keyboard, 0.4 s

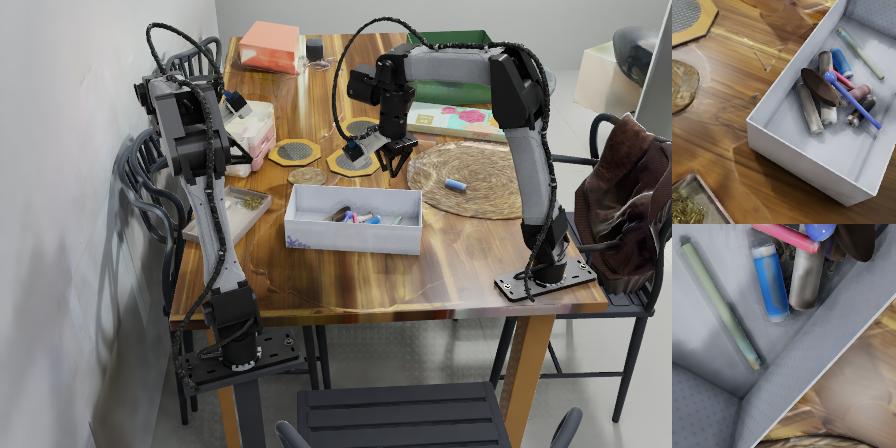R 110 739 1194, -2 100 1, -52 -2 86, 28. L -192 682 1155, 76 58 29, 42 -10 -90, 20. Camera 873, 0 60 80, 100 1 0

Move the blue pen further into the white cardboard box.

R> a40 f2 s27 k2 q16 j2
